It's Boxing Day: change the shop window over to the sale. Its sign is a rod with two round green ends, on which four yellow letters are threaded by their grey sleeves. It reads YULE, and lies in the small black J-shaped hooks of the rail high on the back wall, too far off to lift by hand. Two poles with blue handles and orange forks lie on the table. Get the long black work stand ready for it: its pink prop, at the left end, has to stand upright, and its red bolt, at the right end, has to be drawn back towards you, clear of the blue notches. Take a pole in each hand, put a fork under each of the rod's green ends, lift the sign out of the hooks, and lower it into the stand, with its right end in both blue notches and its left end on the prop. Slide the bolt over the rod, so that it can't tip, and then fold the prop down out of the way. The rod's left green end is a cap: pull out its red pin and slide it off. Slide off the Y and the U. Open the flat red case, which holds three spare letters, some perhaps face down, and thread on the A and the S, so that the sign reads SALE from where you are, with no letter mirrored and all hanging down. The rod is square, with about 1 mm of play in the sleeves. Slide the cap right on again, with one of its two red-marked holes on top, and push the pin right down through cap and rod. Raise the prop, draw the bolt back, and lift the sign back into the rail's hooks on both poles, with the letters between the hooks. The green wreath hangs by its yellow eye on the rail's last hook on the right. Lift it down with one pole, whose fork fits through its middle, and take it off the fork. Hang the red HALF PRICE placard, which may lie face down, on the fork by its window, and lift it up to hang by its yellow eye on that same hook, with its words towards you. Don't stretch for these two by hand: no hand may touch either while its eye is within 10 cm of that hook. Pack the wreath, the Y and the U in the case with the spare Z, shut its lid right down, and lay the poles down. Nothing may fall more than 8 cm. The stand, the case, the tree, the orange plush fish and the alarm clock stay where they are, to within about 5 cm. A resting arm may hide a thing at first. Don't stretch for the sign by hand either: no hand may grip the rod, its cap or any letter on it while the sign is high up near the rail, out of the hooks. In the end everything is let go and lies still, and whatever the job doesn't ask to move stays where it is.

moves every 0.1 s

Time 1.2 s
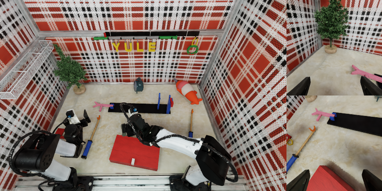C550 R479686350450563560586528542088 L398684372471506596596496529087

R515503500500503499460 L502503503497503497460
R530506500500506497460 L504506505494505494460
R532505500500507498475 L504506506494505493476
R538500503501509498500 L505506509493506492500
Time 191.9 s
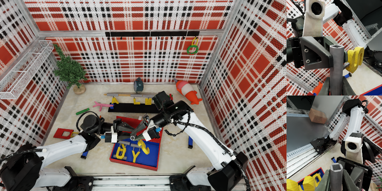C550 R489640310414528457449443564019 L492646317597490478491568428018

R500500500499499500514
R500500500499499500514
R499499500500499500509
R499497501
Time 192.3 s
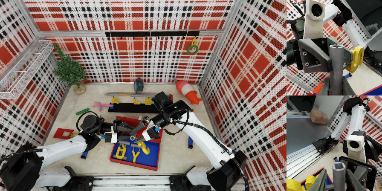C550 R490641310415529456447447566031 L492646317597490478491569428018

R499495501503500503500
R499495501503500503500
R499495501503500502500 L492503497
R499496501 L486505494
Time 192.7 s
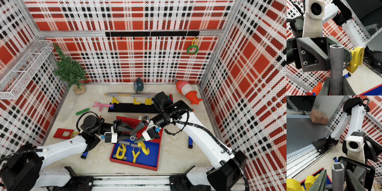C550 R490641310415529456448446566031 L491648317597490478490567426018

R500496500 L481505492500499500500
R500497500 L483498493
R500498500 L485495493504501499500
L488496493503502499500
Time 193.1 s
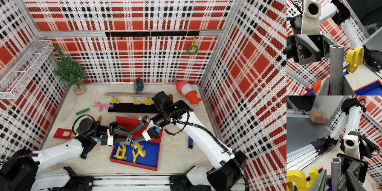C550 R490640310415528456448445565031 L487649315598490480492567426018

L488499493
L488501492
L488499493
L488497493503501499500
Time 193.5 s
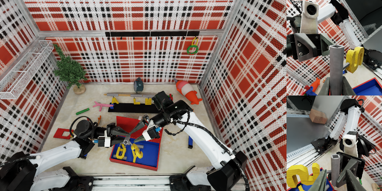C550 R490640310415528456448444565031 L484650314598491480491566426018

L490497493503501499500
L492497494
L495497496
L496497497
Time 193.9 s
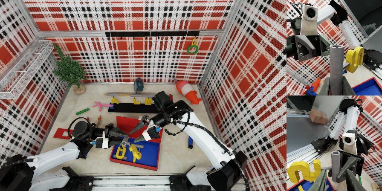C550 R490640310415528456448444565031 L482650313598490480492567426018

L497497497
L497497497
L497497497
L497498498
L498499499
hold
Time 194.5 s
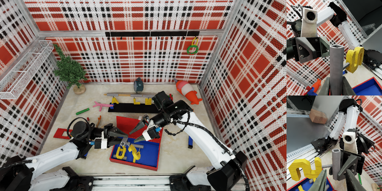C550 R490640310415528456448444565031 L482649312597490479491568427018

hold
hold
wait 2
R509505510497505501495 L495496508500496504500
R519510521495511501495 L489493515501492508500
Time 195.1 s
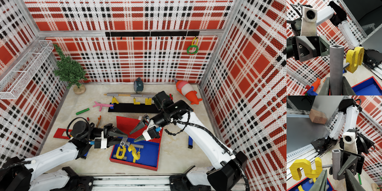C550 R490640311414528458450444566029 L481649313598492481491567427018

R519511521495511501492 L490492514502492508500
R522516523494512501492 L490492517502491510500
R523518524493512502492 L489499520499490513500
R525519525493513502492 L488500523498489514500
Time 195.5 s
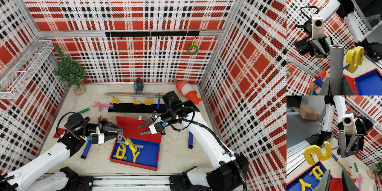C550 R498643320408525470461447575017 L476644319600500491494569428018

R526519526492514502492 L484498525499488515500
R527519525492514502493 L481501527499488516500
R525519524492513502495 L481504527499488515500
R525519524492513502495 L478507528499489515500
